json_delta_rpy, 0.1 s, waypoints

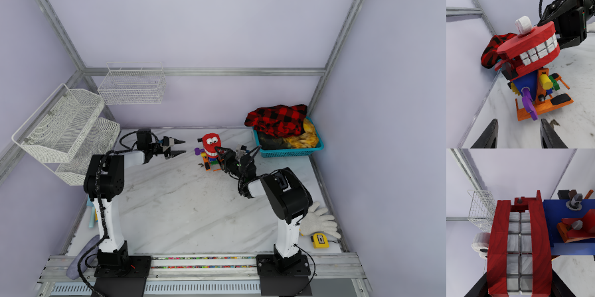R 431 -51 172, 72 69 -2, -1 -2 -100, 53. L 486 116 145, 18 -98 -11, -91 -12 -40, 43. Camera -105 -70 883, 62 -1 -79, -1 -100 1

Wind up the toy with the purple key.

{"right": {"position": {"x": -1.9, "y": -0.3, "z": -8.8}, "rotation": {"roll": 0.7, "pitch": -1.6, "yaw": 0.0}, "grip": 0.14}, "left": {"position": {"x": 4.7, "y": 14.8, "z": 1.2}, "rotation": {"roll": 5.6, "pitch": 4.8, "yaw": 3.8}, "grip": 0.48}}
